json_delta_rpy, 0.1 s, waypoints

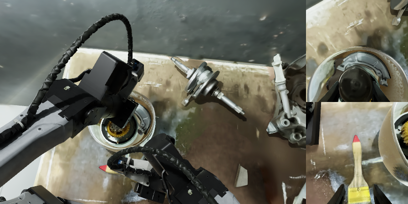R 135 43 63, 2 57 -82, 100 -5 -2, 45. L 290 115 112, 37 -15 -91, -37 -93 0, 49. Camera 93 -5 700, 35 8 -93, 22 -97 0

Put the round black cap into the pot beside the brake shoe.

{"right": {"position": {"x": 1.9, "y": 3.2, "z": -1.3}, "rotation": {"roll": 2.1, "pitch": -0.7, "yaw": 1.9}, "grip": 0.48}, "left": {"position": {"x": 14.4, "y": -9.8, "z": 12.7}, "rotation": {"roll": -1.0, "pitch": -3.0, "yaw": 0.1}, "grip": 0.06}}
